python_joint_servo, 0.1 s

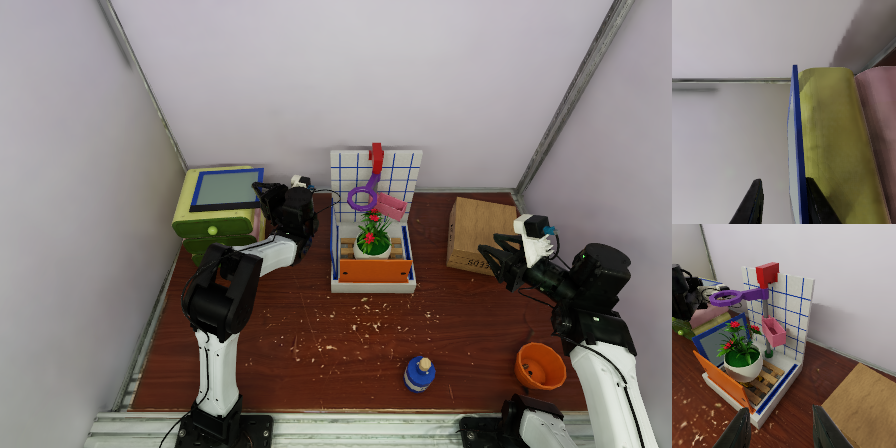R joints -15 48 43 -10 -48 -13, 299 -252 307, 80 56 -22, 58 -82 0, 41. L joints -21 117 75 43 -70 90, 518 273 242, 66 75 0, -1 0 -100, 28. Camera -117 54 883, 63 2 -78, 1 -100 -1
right.servo_j([-0.259, 0.842, 0.752, -0.171, -0.842, -0.230])
right.gripper.move(0.041)
left.servo_j([-0.370, 2.039, 1.304, 0.746, -1.217, 1.577])
left.gripper.move(0.028)

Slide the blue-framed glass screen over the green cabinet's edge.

left.servo_j([-0.370, 2.074, 1.325, 0.760, -1.212, 1.568])
left.gripper.move(0.029)
